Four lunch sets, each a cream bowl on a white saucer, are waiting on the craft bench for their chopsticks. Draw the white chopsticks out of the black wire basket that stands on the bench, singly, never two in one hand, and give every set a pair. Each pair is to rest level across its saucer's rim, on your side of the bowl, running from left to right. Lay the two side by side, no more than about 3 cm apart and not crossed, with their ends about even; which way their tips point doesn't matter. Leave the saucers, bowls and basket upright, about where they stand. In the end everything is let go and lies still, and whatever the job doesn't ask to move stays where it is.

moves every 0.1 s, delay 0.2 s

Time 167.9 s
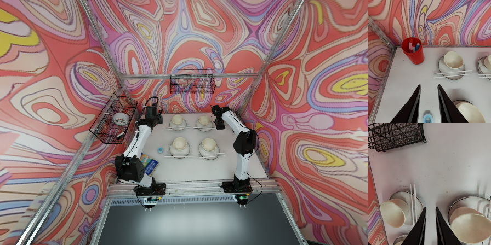C549 R576688394527595515502515401017 L446656394497562579600498505030

done
